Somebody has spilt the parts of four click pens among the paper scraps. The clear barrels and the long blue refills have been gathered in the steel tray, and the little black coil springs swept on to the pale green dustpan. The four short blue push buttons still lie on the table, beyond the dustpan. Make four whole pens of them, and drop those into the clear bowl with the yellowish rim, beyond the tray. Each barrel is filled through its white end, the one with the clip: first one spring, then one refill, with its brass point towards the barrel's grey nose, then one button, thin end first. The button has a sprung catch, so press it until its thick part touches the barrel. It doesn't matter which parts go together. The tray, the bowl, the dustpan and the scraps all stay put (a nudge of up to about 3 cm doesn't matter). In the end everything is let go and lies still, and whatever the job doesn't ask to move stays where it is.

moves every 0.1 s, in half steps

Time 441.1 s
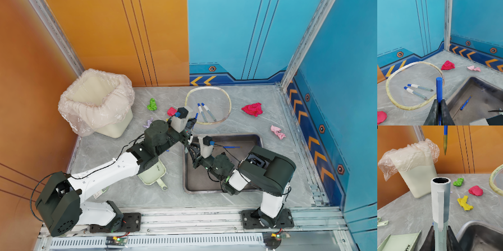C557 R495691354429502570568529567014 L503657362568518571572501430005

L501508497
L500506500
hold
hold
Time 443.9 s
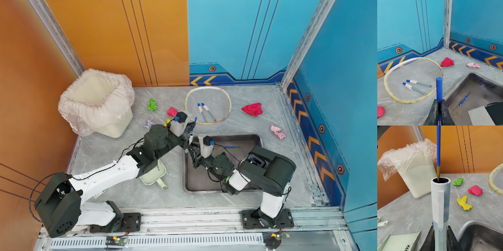C557 R495691354429503571568530567014 L502661360568519570572500430005

L498516501
L497516499
L496524498
L495532496
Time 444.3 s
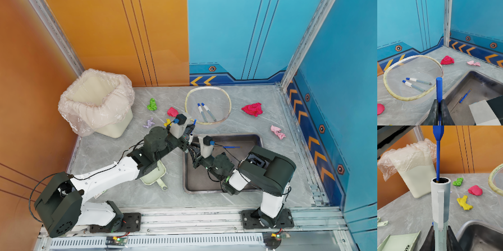C557 R495691354429503571568530567014 L502664359568520570572500430005

L494536495
L495530496
L497522499
L498516501
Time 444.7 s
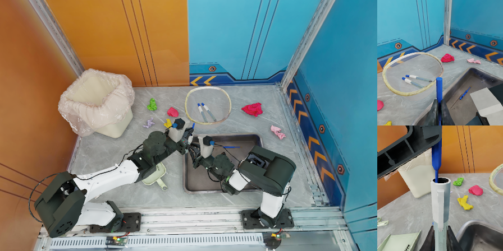C557 R495691354429503570568530567014 L500668358568519570572500430005

L498522501
L498526501
L498532501
L498536501
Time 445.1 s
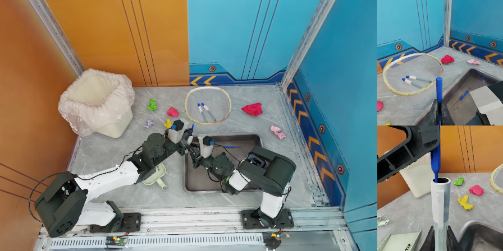C557 R494691353429503570567530568014 L500669358569517571572500430005

L498536501496500505496
L498530501
L501524502
L501524502496500505496
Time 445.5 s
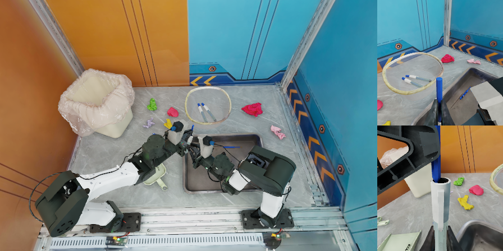C557 R494691353429503570567530568014 L500670357569516571572500430005

L502524503496500505496
L501524502496500505496
L501524502495500506496
R500496500 L498518501496500505496
